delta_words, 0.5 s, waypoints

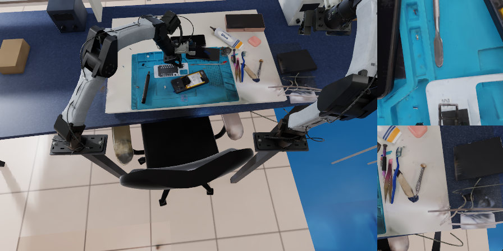R 420 511 565, -1 90 44, 100 2 0, 92. L -33 798 675, 43 90 2, -3 3 -100, 28. Camera 815, 1 91 40, 100 -1 0

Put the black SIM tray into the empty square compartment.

R right 0 L left 1 down 4 near 3 tipnear 1 close 20
